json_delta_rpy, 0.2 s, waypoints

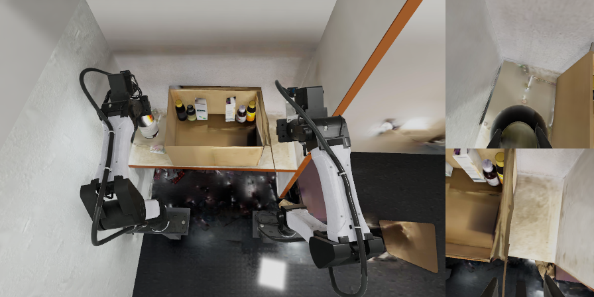R 247 -188 643, 55 9 -83, 16 -99 0, 36. L 356 311 594, 65 18 -73, 26 -96 0, 25. Camera -154 -14 1269, 46 3 -89, 4 -100 -1

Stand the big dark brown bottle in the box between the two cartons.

{"right": {"position": {"x": 0.2, "y": 0.3, "z": -0.1}, "rotation": {"roll": 0.0, "pitch": 0.3, "yaw": 0.2}, "grip": 0.38}, "left": {"position": {"x": 7.4, "y": 1.1, "z": 34.4}, "rotation": {"roll": 1.3, "pitch": -5.4, "yaw": -0.4}, "grip": 0.00}}
